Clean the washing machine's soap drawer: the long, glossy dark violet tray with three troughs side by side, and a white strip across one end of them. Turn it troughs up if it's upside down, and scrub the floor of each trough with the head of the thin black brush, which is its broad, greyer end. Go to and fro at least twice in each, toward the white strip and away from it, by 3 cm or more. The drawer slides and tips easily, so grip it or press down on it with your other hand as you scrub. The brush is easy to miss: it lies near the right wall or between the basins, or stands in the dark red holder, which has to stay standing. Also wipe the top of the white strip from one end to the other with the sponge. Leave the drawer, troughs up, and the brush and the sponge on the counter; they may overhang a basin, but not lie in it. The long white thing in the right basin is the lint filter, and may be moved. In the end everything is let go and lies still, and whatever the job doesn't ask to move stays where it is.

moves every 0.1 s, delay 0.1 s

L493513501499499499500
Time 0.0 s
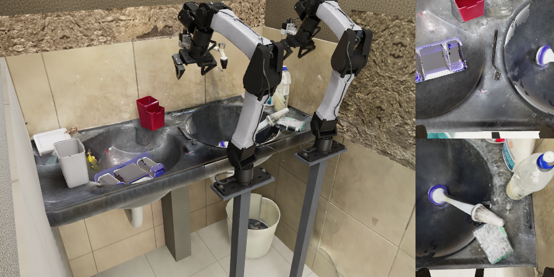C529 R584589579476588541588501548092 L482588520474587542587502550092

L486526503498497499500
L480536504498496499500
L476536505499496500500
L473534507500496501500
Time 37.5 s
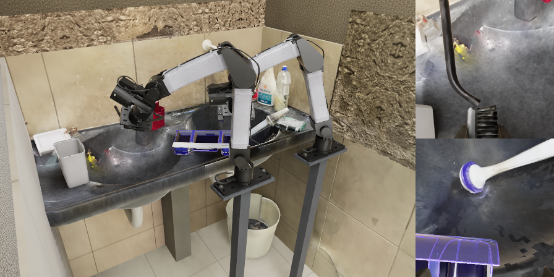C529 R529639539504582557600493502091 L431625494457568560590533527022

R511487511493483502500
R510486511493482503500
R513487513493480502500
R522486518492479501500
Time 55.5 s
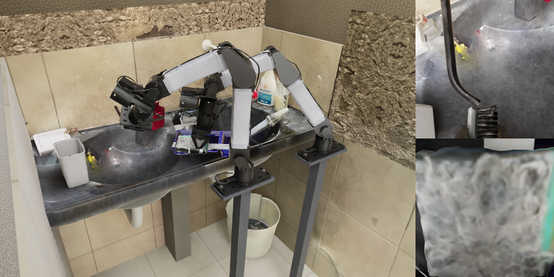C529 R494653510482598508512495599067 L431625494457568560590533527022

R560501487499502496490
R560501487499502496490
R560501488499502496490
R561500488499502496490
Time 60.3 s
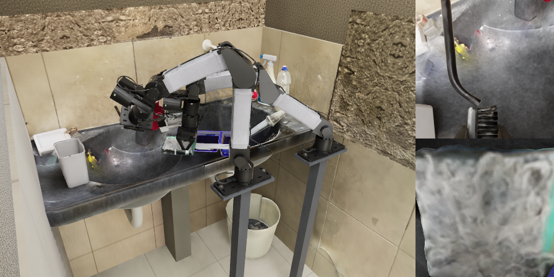C529 R478654510486599509513493599067 L431625494457568560590533527022

R513479498499499504490
R520473497499499504490
R521469495499499505490
R508471496499499508490
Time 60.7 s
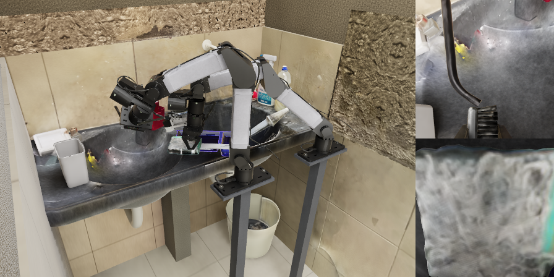C529 R486653510490599509513492599067 L431625494457568560590533527022

R496474498499500510490
R488479497499500511490
R487484497499500509490
R500500500500500500490
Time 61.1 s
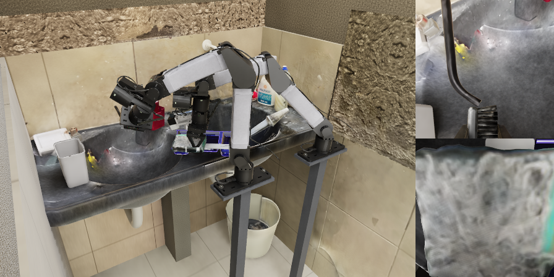C529 R488652510489599509513493599067 L431625494457568560590533527022

R500500500
hold
R498499500
R498499500
R498499500
hold
R498499500
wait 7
R496495487498498504490
R493490475497496507490
R491491464496495509490
R490492456494495511490
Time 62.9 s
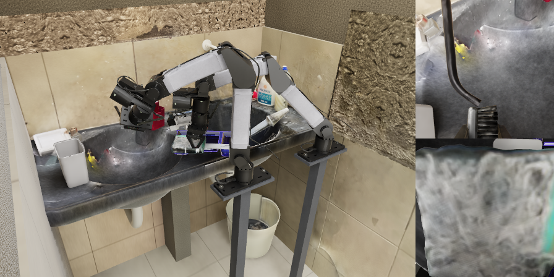C529 R487653506488599508510493599066 L431625494457568560590533527022

R490495457493496511490
R489497462493498512490
R490505472493499511490
R492512480494500509490
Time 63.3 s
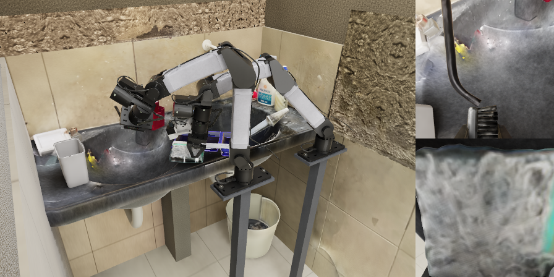C529 R486658496483598506505495600066 L431625494457568560590533527022

R491510488495501508490
R488507492495502509490
R488501493496501508490
R491500493496501507490
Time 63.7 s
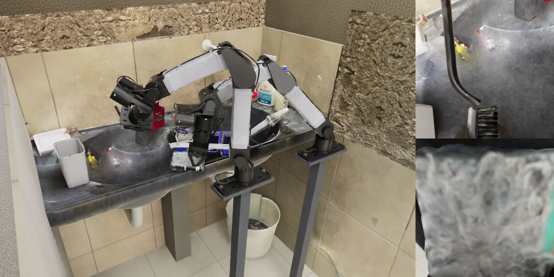C529 R487663495481598504505497600066 L431625494457568560590533527022

R491499493496501506490
R491499493496501506490
R491499493496501505523
R491499493496501505523
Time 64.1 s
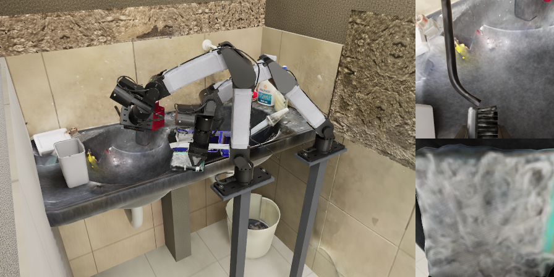C529 R486662495480598504505497600068 L431625494457568560590533527022

R491499493496501505520
R495500494497501503500
R499500495497501501500
R501500496
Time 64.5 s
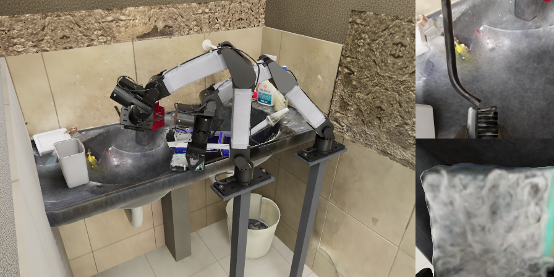C529 R484662494476597503506499600088 L431625494457568560590533527022

R505485497
R509470498
R510465499
R513452504498503501500
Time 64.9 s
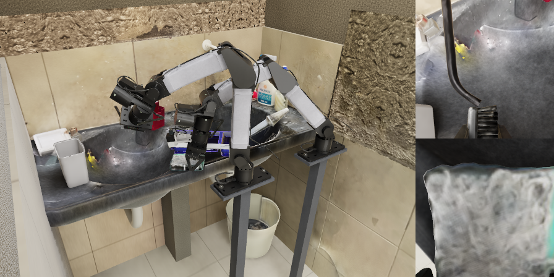C529 R485661493477597502507500600088 L431625494457568560590533527022

R513443509496505502500
R514443520492511503500
R515448529489516502500
R513465528491514500500
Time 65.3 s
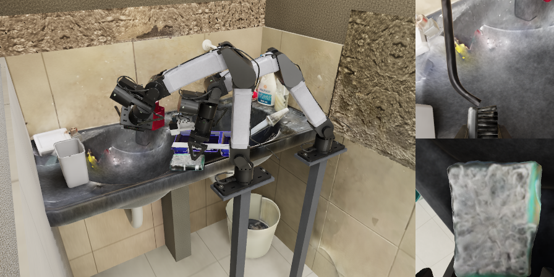C529 R487647495472596496513508599088 L431625494457568560590533527022

R516473531490516499500
R518475529488517498500
R517479520490513498500
R513470523489515500500
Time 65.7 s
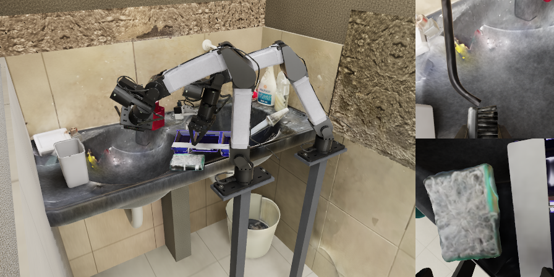C529 R489642505471595492530517594088 L431625494457568560590533527022

R514466527487517501500
R516463530485519501500
R515461533484521501500
R513461529484521501486
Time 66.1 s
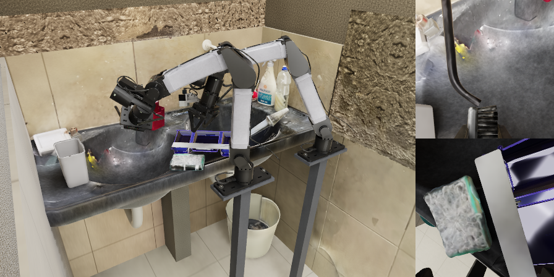C529 R490634515466593486546530583088 L431625494457568560590533527022

R511462524483521501486
R507461518484520502493 L514498504499504503490
R503457516485519503500 L529496508499509506490
R502458512488515504500 L535494510499511508490
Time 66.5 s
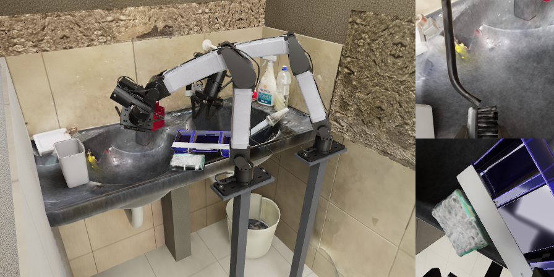C529 R491629522463591480563541566075 L433627494458569560591533526022

R501458511488515504500 L539486513499514511490
R502460511487516503500 L542484516500516513490
R502462511488515503500 L541489517500516510490
R500463511488515503500 L544491518500516510490
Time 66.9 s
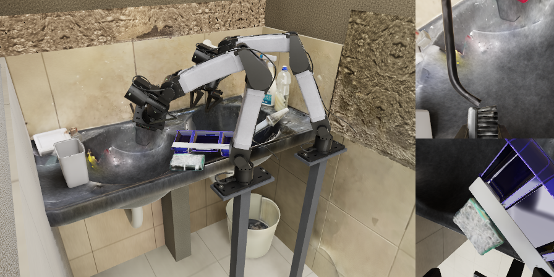C529 R489621526456587476571550550075 L445624496457565563589544515022

R499464510488516503500 L545492518500517510490
R499466508489514503500 L544494517500516508490
R498467509488515502500 L545492517500517509490
R498469510488515501500 L544493516500516508490
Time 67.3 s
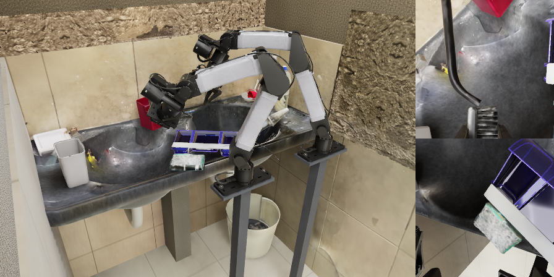C529 R487614528450583474575556534075 L456621499459562567585553503022

R497471510489515501500 L544495515500516507490
R499483508491511500500 L533497512500512504490
R501491506492509498500 L529499510500510503490
R500493506493508498500 L527501509500509502490
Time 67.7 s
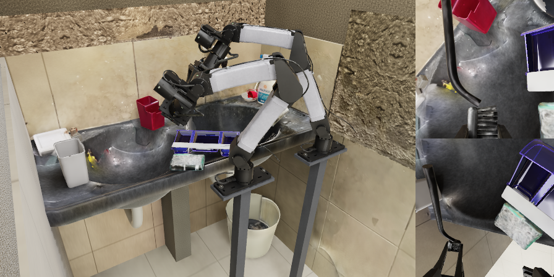C529 R485606530444579474577561520075 L465619502462560571581559493022

R499491507493507499500 L527500509500509503490
R499491508494507499500 L525499509501509503490
R499494508495506498500 L522500508501508502490
R499497507495505498500 L520501507501507501490
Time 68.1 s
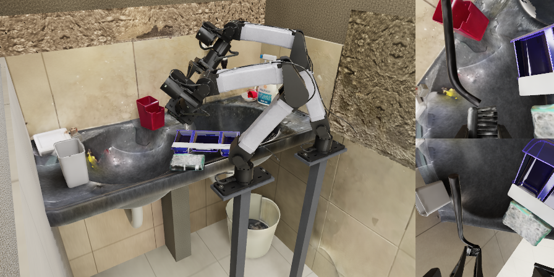C529 R485603531442577474577562511075 L470619504464559572578562488022

R499499506496504498500 L519500507501507500490
R500499506496504498500 L518500507501507501490
R500498506496504498500 L519500507501507501490
R500498506497503498500 L517501506501506500490
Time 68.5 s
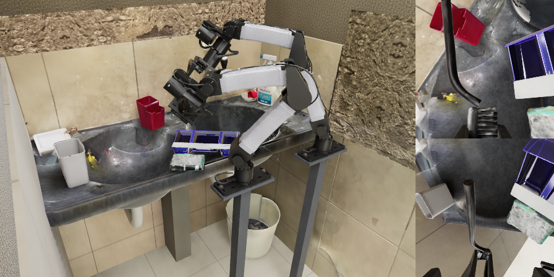C529 R484602532441576474578562507075 L473618504465558573576564485022

R500499506498502498500 L514501505501505499490
R501501505 L511502505501504499490
R502502505 L510502505501503499490
R502502505 L509502505501503499490
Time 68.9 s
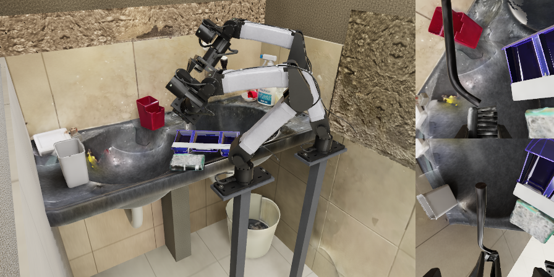C529 R484601532440576474578563505075 L474618505466559574575564484022

R502502505 L508501504501503499490
R501502504 L506500503
R501501502 L505500502
L503500501
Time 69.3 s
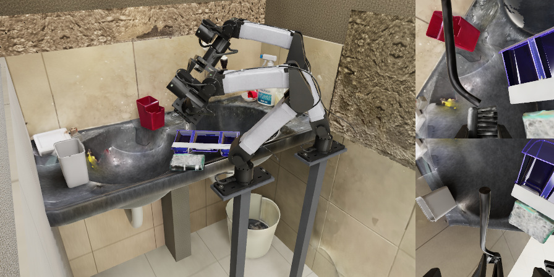C529 R484602533442577474579561504075 L476618506468558575575563483022

L502501501
hold
hold
hold
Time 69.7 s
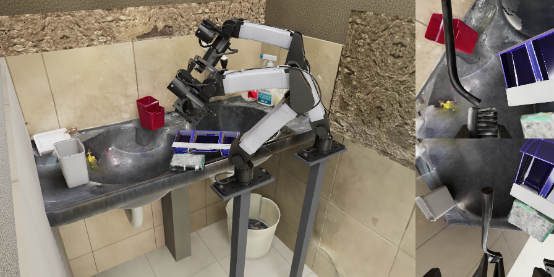C529 R484602533442577474579561504075 L476619506469558575576563483022

hold
R490507498498501502460
R480514495497502503460
R480515496497502503480
